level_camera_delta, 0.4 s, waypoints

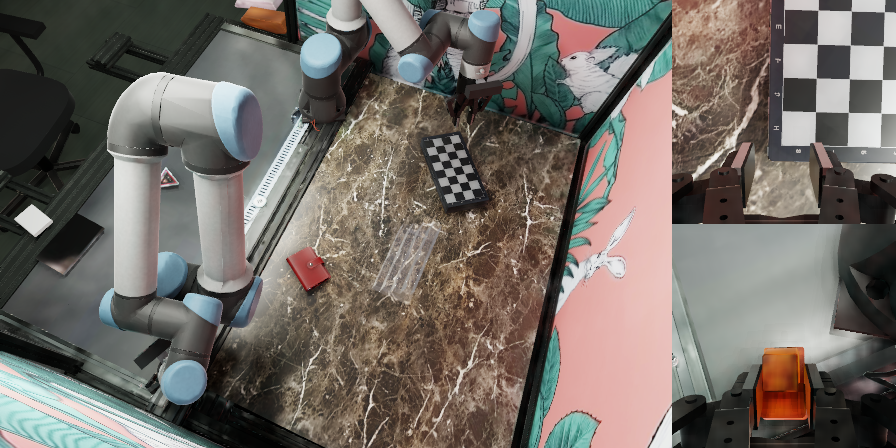R -380 1101 203, -41 87 27, 69 10 72, 24. L 371 1031 877, 4 98 -20, -97 -1 -23, 34. Camera 1135, 0 89 46, 100 0 0

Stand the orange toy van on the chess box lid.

R518440488500500500485 L500500500500500500501
